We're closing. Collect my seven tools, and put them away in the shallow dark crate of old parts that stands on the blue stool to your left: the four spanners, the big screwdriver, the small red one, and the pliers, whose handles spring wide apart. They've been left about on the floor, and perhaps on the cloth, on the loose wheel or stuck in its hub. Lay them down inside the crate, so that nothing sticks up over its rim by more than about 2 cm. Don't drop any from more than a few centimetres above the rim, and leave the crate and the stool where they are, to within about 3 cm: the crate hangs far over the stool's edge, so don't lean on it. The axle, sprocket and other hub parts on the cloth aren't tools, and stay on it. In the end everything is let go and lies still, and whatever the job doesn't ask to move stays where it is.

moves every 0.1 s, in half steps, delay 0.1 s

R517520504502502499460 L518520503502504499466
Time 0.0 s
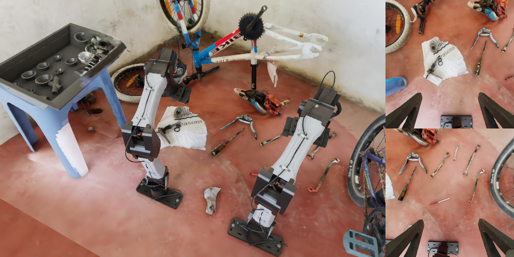C546 R598673401521587544591499459092 L486672456523586546590499457092

R533540508502506499460 L536540506502506499466
R545552508503508498474 L550554505501508497484
R545552505505508497492 L549554500503508498500
R543550504506506499500 L547552499505506497500
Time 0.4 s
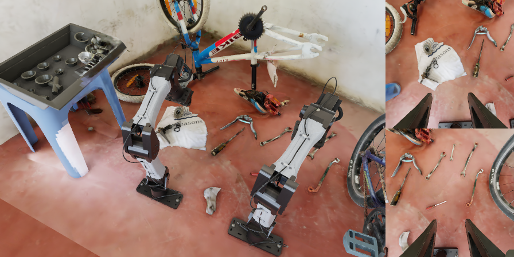C546 R604680403523587543589499455048 L493680458526586544587498452059

R540548504508504498500 L546552498505504497500
R538548505510504496500 L544552499505504497500
R537550503508504498500 L543554497505504497500
R536550501508504498500 L543554494506504499500
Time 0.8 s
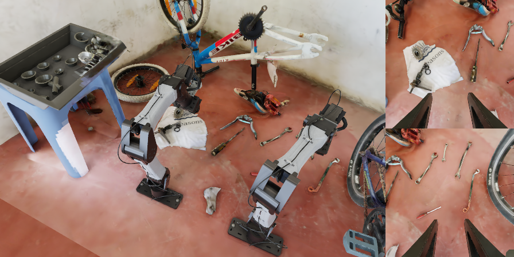C546 R613691404527586544587498451046 L502690459531584544584497447059

R537550503510504496500 L543554494506504499500
R536556501509504499500 L542554493506504499500
R536558501507504500500 L541554494507502496500
R538562500507504500500 L540556492507502496500
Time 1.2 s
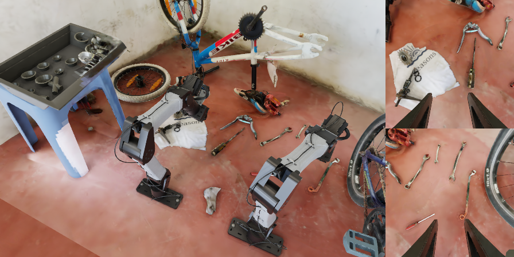C546 R621701404532582547584498446046 L512702458535582545581498442059

R535566500507504500500 L539556490505504497500
R533566496507504500500 L539558488506504499500
R533566496507504500500 L540560489506504499500
R533566496507504500500 L538566486504504500500
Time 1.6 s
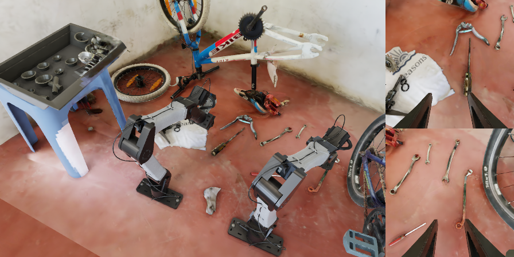C546 R628711404536580548582497443046 L519709457540579547578498438059

R532568494507504500500 L538570486504502500500
R531568493509504499500 L538570481504504500500
R530568491509506499500 L537570480504504500500
R524566490508504502500 L534564479504502500500
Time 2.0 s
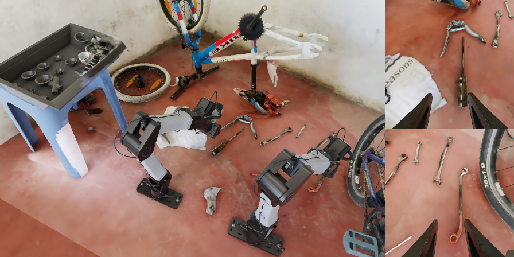C546 R634722403541576550579497439046 L527720454544576548575498434059

R520558490507504503500 L529556482504502500500
R516548492506502501500 L521546485
R508528498 L509530492
R505522497506500501500 L509524492503498501500
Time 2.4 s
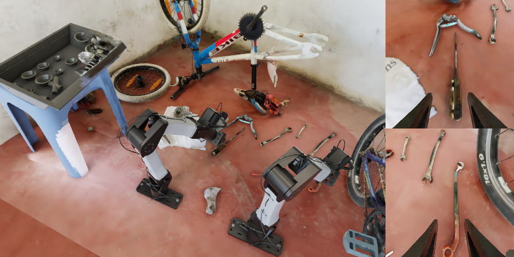C546 R638731401543575550577498437046 L533728451547574548573499431059

R508518498507500500500 L511520495
R510522496507500500500 L511524491502500499500
R505524497 L507524493
R503520498504500502500 L506520494503500501500
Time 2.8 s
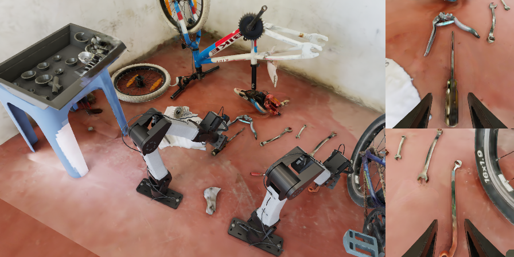C546 R640734400545573551577499436046 L535731450548573549572498431059

R503516498 L507518493
R506516499504500500500 L507520493
R506516499 L506518494503500501500
R502512499 L502514499
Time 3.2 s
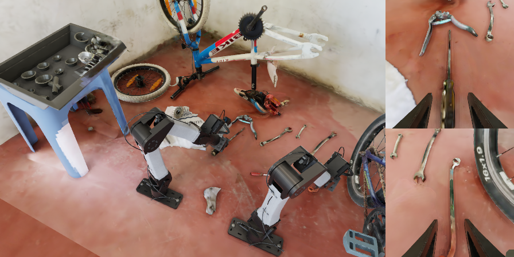C546 R641737400545573552576499435046 L537733449549572549571499430059

R500506500 L497510499
L497506499
L498504501
L498504501
L498504501
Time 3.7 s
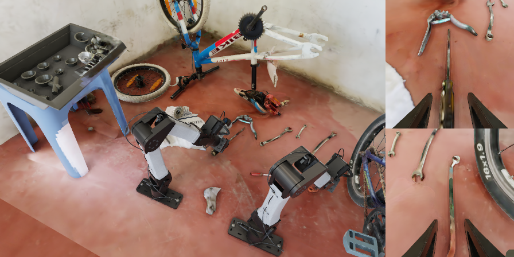C546 R641738399545573552576499435046 L537734448550572549571499430059

L497504499
L497504499
hold
hold
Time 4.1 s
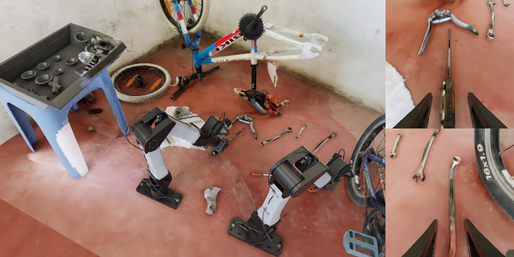C546 R641738400545572553576500435046 L537734448549572550572500430059

hold
hold
R501514497 L498514504500502500500
R504526495500498500500 L494526506500506500500
R501534494 L492538502497506502500
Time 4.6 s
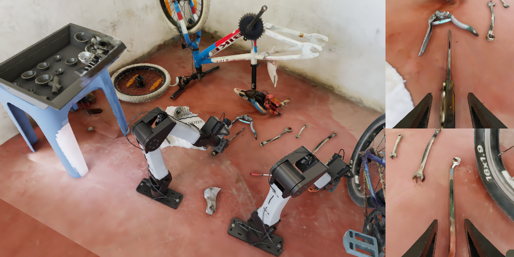C546 R642739399545572553576500436046 L537736449550571550572500430059

R498532497 L494538499497506502500
R498522501 L497532499
R498512501 L498520501
R498510501 L496516500
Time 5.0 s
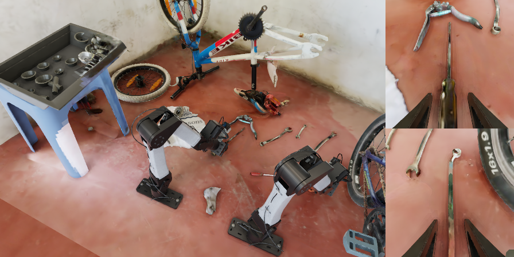C546 R642744399544572553577500436046 L537742448549572549571499430059

R500508500 L498514504
R500512500 L497518502
R499512498 L497520502
R499512498 L497518502
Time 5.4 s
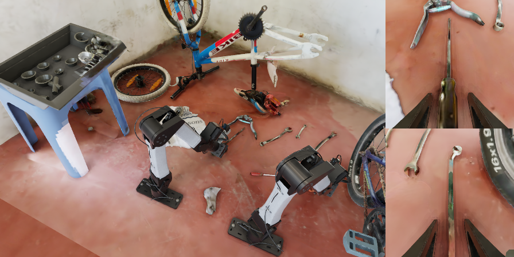C546 R642746399544572553577500436046 L537744448550571549571499430059

R500508500 L497514502
R498506501 L497508502
R497506499 L497504502
R497506499
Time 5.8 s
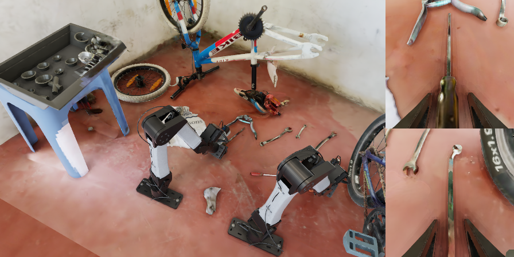C546 R642746399544572554577500436046 L537746448550572549571499430059

R497506499
R497506499
R497506499
R497506499
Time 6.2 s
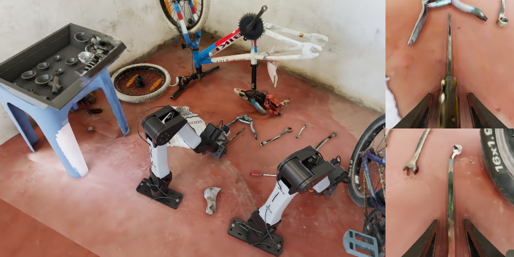C546 R642746399544572554577500436046 L536746449550572549570499429059

R497506499
R497504499
R497504499
R499504498
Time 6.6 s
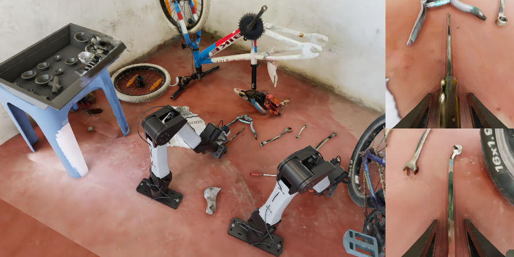C546 R642746399544571554577500436046 L536746449550572548570499428059

R499504498
R499504498
R499504498
R498504497
R498504497
R499502498498500501460 L500500500500500500460
R500500500498500501460 L500500500500500500460
R499500498498500501478 L500498500500500500463
R502498499500500500492 L500500500500500500468
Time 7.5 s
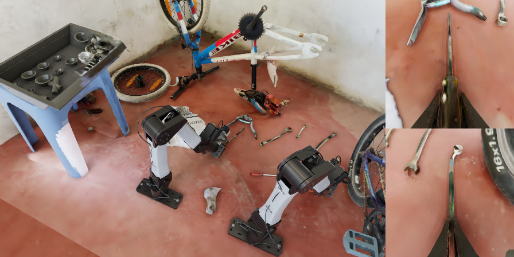C546 R642746400544571555577501437009 L536746449550572548570499428033

R502498499499500498492 L500500500500500500468
R502500499498500501492 L500500500500500500468
R487478510503500501492 L477474516501498502490
R475450525512498500492 L454450533
R464430534517496501492 L436420544507496500490
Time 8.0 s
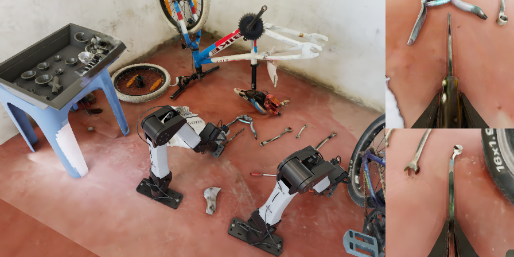C546 R641746399543572554577501437009 L534746449549573547570499429033

R457412545523494500492 L440396551515498498490
R467406549527492495492 L457384545520502495490
R477400550530494491492 L472380543525506494490
R477404547530494491492 L477380542525506494490
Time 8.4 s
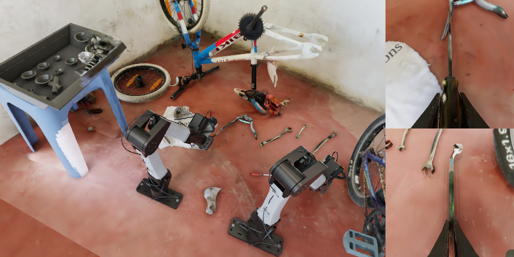C546 R634741403539573557578507438009 L520737454543576549574502433033

R473410545528494492492 L474380537526504496490
R472412543526492493492 L472380534525504499490
R474414542526492493492 L471376532528502499490
R481422538524494493492 L485396528525504499490
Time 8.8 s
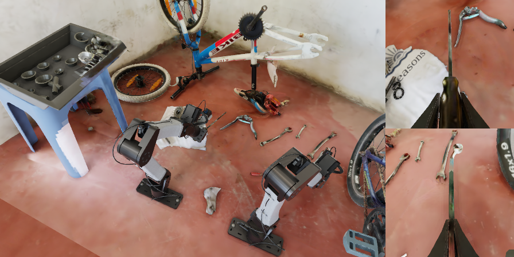C546 R630735407537569562579512440009 L511724458540573555574509434033

R480424536524494493492 L481396523525502499490
R474424535525492494492 L472394520523502502490
R471420537526492493492 L463380520525500503490
R476424534524492493492 L479388523526500500490
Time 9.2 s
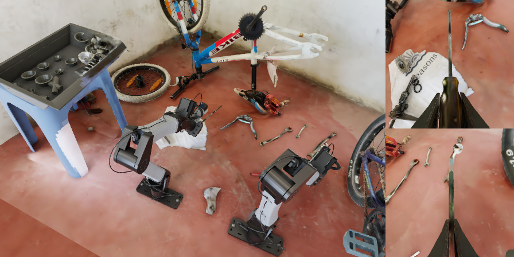C546 R627732410536567565579515441009 L506716459537572558574514435033

R476426534525492494492 L477390516526500500490
R473426533525492494492 L469394510524500504490
R468422536525492494492 L457382510525498506490
R472426531524492493492 L471390513525498503490
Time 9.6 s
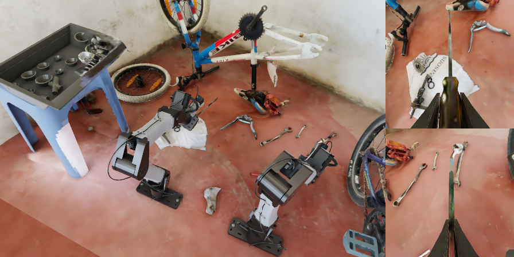C546 R623728412534564569580518443009 L500706460534570562574521436033

R474428530525494494492 L470392509526498505490
R471430529525494494492 L463394501523498507490
R467426534525492494492 L452384499526496508490
R476428529524492493492 L466392502526496505490
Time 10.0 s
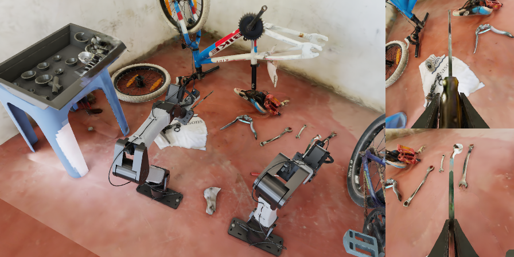C546 R619726415532562572581522445009 L495696461530568567574527439033

R477428528524494493492 L466394498526496508490
R473428528525492494492 L460396492522496510490
R466426533526492493492 L450386491525494510490
R475428527525494494492 L463396493526496508490
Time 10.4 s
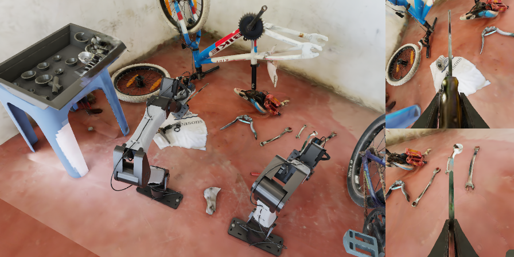C546 R615723418530559575582525448009 L487684460525565572574535443033

R473430528525494494492 L462398488526496508490
R472430527525494494492 L458398481522494510490
R467428530526492493492 L451388478525494510490
R475430525524494493492 L463400483524496509490
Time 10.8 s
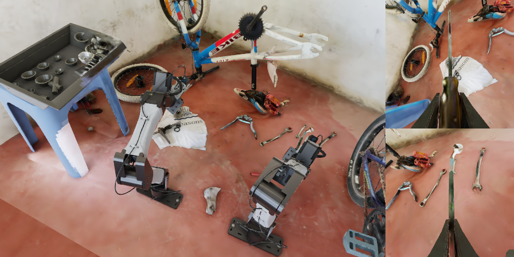C546 R611721420527557577582528450009 L482675459520562576574541447033

R475430525524494493492 L464402480524496509490
R472432524525494494492 L461404475521494511490
R466430525525494494492 L454392472523492511490
R475432520525496494492 L468408478522496510490
